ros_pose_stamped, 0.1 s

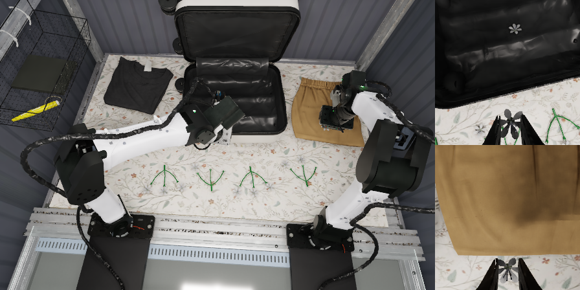R 372 -356 83, 27 -1 -96, -14 -99 -3, 21. L 278 24 158, 53 -12 -84, -16 -99 4, 22. Camera -144 1 862, 47 2 -88, 6 -100 0
right_pose: {position: {x: 0.3716, y: -0.3557, z: 0.0827}, orientation: {x: -0.988, y: 0.069, z: -0.134, w: 0.006}}
right_gripper: {position: 0.0215}
left_pose: {position: {x: 0.2780, y: 0.0237, z: 0.1578}, orientation: {x: 0.957, y: -0.069, z: 0.278, w: 0.043}}
left_gripper: {position: 0.0218}

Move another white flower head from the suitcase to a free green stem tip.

right_pose: {position: {x: 0.3334, y: -0.3508, z: 0.0696}, orientation: {x: -0.987, y: 0.101, z: -0.124, w: -0.008}}
right_gripper: {position: 0.0184}
left_pose: {position: {x: 0.2541, y: 0.0377, z: 0.1332}, orientation: {x: 0.944, y: -0.032, z: 0.327, w: 0.020}}
left_gripper: {position: 0.0182}
